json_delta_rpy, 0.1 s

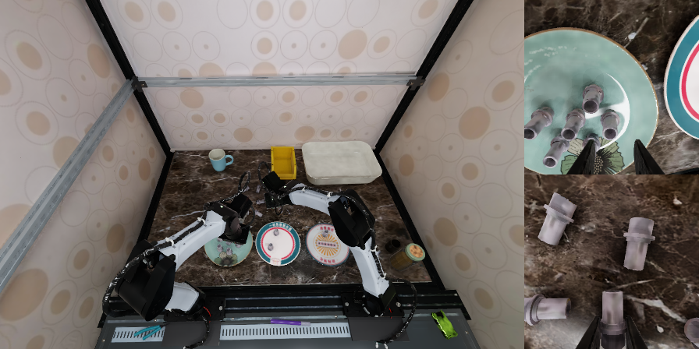R 420 16 20, 43 15 -89, 24 -97 -4, 22. L 223 162 76, 14 -8 -99, -27 -96 4, 33. Camera -107 76 877, 62 -1 -78, -2 -100 0

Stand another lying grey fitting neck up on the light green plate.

{"right": {"position": {"x": -12.0, "y": 6.1, "z": 24.1}, "rotation": {"roll": 3.7, "pitch": -2.9, "yaw": 6.2}, "grip": 0.16}, "left": {"position": {"x": 8.2, "y": -9.3, "z": 16.8}, "rotation": {"roll": -6.7, "pitch": 4.0, "yaw": 2.8}, "grip": 0.39}}
